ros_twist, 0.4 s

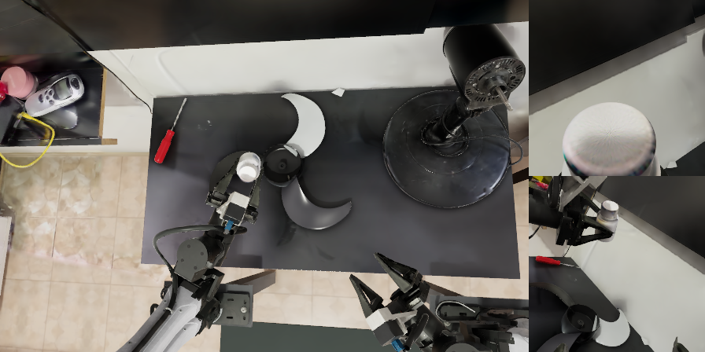R 111 -47 328, 71 70 4, 61 -64 47, 60. L 292 174 333, 90 -41 12, -35 -87 -35, 43. Camera 147 0 1081, 17 18 -97, 3 -98 -18

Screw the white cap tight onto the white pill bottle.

right_twist: {linear: {x: 0.000, y: 0.000, z: 0.000}, angular: {x: 0.00, y: -0.01, z: 0.00}}
right_gripper: {position: 0.060}
left_twist: {linear: {x: 0.092, y: 0.250, z: -0.020}, angular: {x: -0.23, y: 0.17, z: 0.78}}
left_gripper: {position: 0.000}
